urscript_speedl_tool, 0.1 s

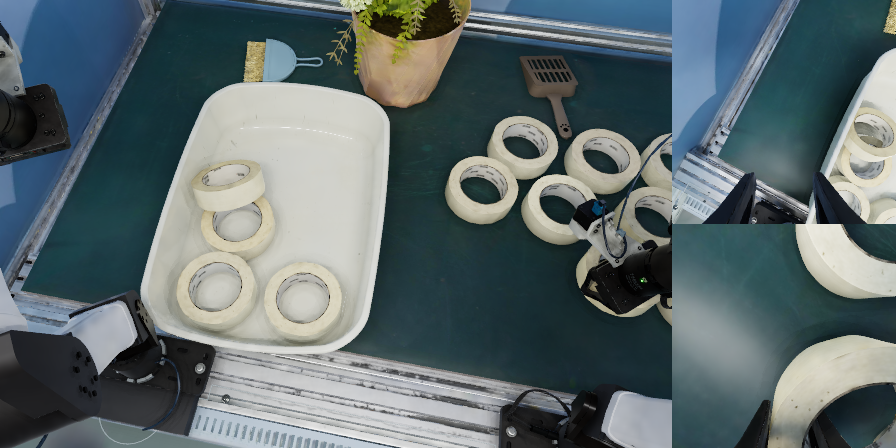R 385 694 271, -13 97 22, 88 2 47, 23. L -356 484 380, -14 87 47, 95 -1 31, 42. Camera 746, 0 88 47, 100 0 0

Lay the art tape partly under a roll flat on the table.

speedl(in_tool([-0.004, 0.002, 0.025, 0.00, -0.03, 0.00]), a=5) # right
rq_move(255) # right
speedl(in_tool([0.000, 0.000, 0.000, 0.00, 0.00, 0.00]), a=5) # left
rq_move(141) # left
